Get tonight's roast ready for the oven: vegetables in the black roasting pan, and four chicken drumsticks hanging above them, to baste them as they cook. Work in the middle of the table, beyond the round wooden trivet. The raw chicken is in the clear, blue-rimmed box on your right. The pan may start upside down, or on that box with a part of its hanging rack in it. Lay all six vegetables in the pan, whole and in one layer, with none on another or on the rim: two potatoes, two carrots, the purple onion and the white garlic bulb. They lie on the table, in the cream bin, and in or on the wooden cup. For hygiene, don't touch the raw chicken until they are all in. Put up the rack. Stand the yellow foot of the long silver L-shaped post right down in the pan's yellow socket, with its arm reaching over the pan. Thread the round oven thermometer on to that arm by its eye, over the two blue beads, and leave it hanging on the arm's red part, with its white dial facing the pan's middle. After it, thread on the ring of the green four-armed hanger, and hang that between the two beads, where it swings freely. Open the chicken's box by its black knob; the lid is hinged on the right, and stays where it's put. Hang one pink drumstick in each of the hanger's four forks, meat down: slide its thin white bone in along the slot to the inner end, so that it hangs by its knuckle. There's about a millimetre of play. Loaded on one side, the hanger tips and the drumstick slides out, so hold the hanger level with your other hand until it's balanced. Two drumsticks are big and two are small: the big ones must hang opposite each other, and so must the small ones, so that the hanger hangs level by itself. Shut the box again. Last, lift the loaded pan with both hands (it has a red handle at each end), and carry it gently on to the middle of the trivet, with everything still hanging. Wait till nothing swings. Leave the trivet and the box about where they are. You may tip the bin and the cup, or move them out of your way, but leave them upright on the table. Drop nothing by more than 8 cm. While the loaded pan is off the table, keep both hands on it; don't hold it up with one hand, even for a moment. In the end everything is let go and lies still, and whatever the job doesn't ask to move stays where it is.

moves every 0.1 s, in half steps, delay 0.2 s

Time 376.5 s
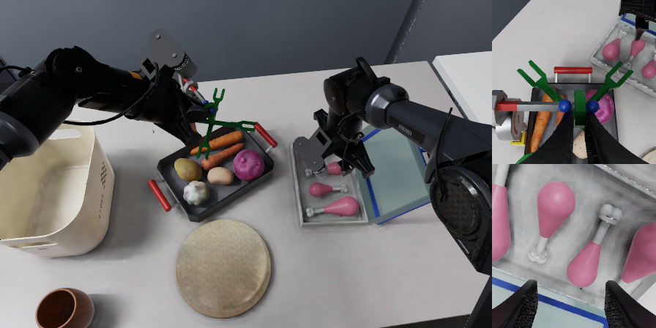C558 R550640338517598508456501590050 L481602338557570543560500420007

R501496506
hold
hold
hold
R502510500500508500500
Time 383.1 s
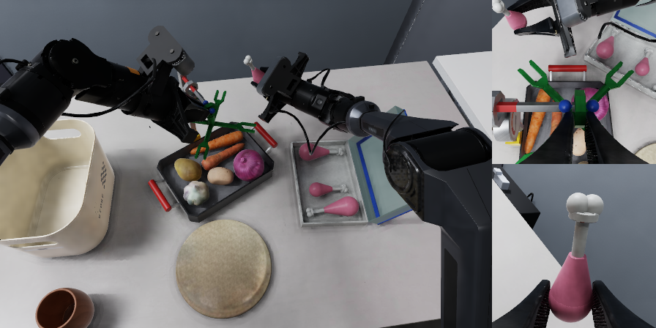C558 R507627383433529568555457572031 L481602338559571538557496418007

R449470451484466534490
R454472448483466532490
R461472451483468528490
R473472467491476521490
R478474474495484515490
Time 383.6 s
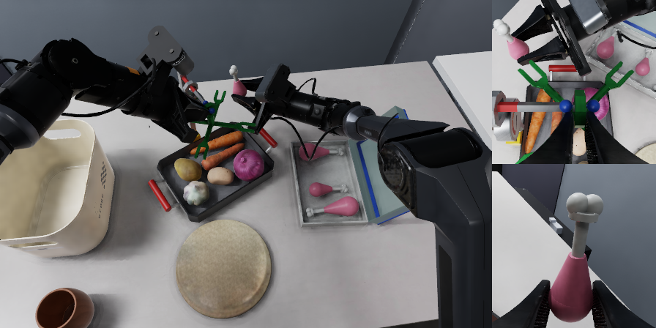C558 R497627372414521547543481588031 L480602338559571538557496418007

R483476479498490510490
R483478479501492508490
R483480479501492506490
R484476483503494507490
R489472492503496507490
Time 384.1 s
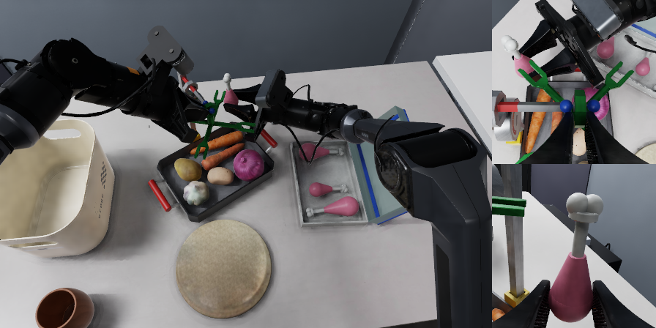C558 R493627366410518539537489592031 L480602338559571538557496418007

R491472494505498505490
R491468494505500505490
R489468490507500505490
R489466492507500505490
R494464499510502504490
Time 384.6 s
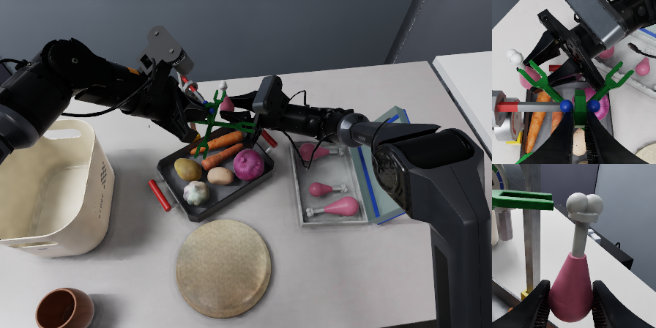C558 R491629363409519536535492593031 L480602338559571538557496418007

R497464506510502504490
R499464508510502504490
R498464510510500504490
R498466510510500504490
R498464510510502504490
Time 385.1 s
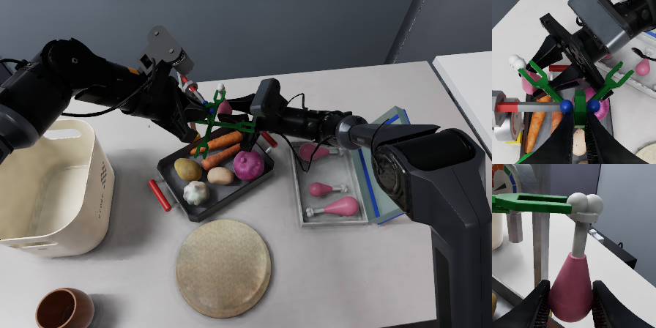C558 R490628361409519536535492593031 L480602338559571538557496418007

R499468508510500504490
R499474508508500503490
R499486506
R500494502
hold
hold
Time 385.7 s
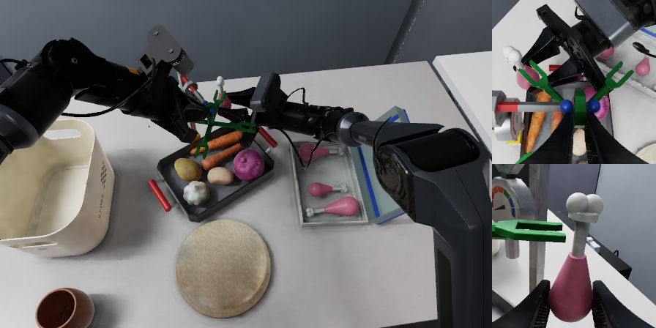C558 R490624362408516537535489593031 L480602338559571538557496418007

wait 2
R502502498
R503502496
R503502492
R506504491
R506506491
R505508495
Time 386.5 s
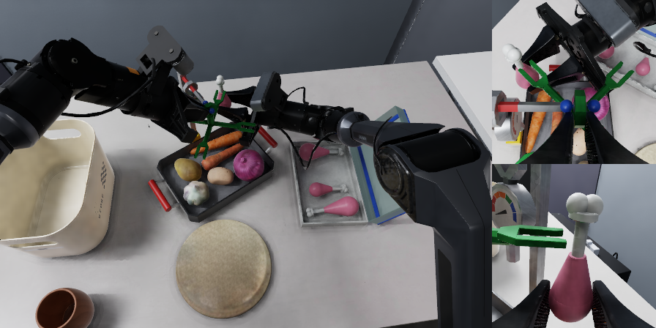C558 R490623362408515537535488593031 L480602338559571538557496418007

R505510497
R505508497
R505508497
R503508496
R501504494
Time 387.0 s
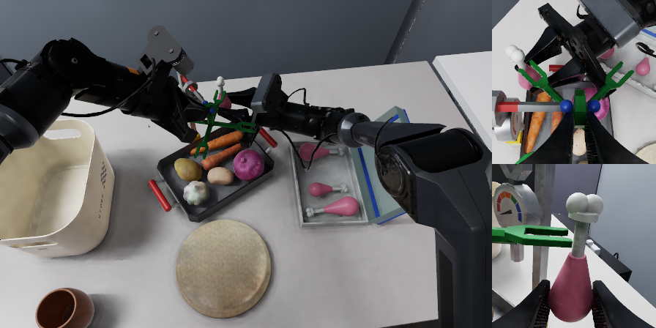C558 R490624361408515537535488593031 L480602338559571538557496418007

R501502492
R499500492
R497500491
R496500489
R496500489
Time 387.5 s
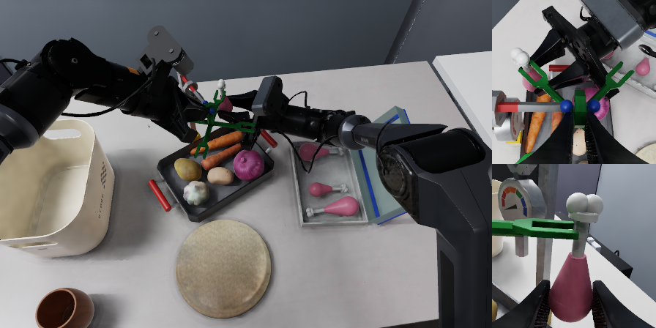C558 R491624360408516537536489593031 L480602338559571538557496418007

R494500487
R492500487
R490500484
R490500484
R491502482
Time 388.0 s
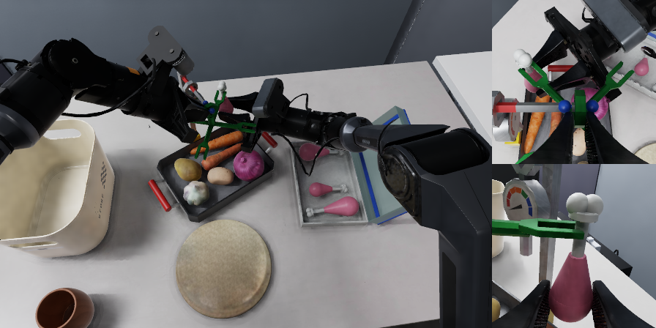C558 R491625359409516538536489593031 L481602338559571538557496418007

R491502480
R491504480
R491504482
R492504487
R492506489
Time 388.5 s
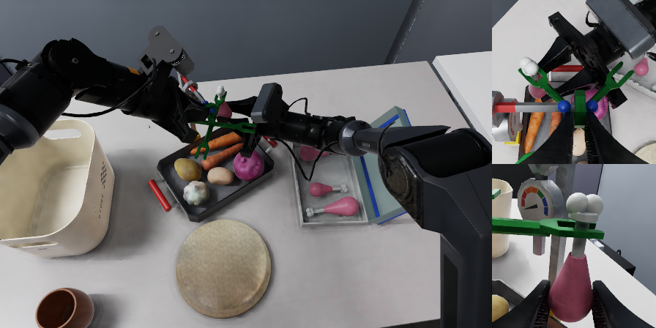C558 R490625356409516537536489593031 L481602338559571537557496418007

R491506491
R493506491
R493504493
R493504493
R495502495
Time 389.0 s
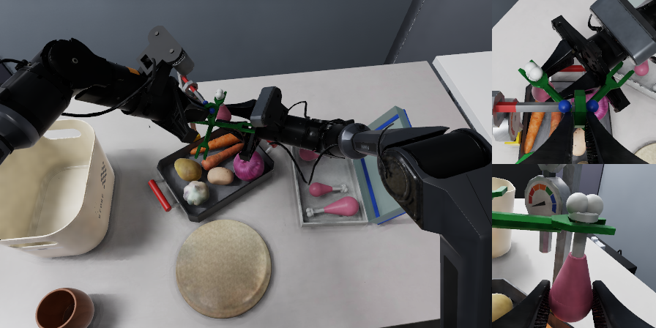C558 R490626355409516538536489593031 L481602338559571538557496418007

R495502495
R495502495
R496502497
R498502498
hold
hold
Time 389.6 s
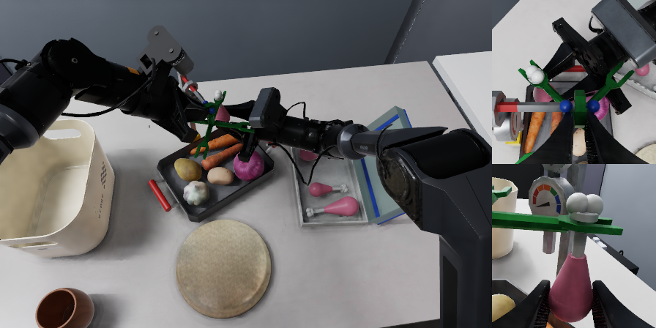C558 R489626354408515537536489593031 L480602338559571538557496418007

R500502500498500500514
R500502500498500500511
R500502500498500500508
hold
hold
hold
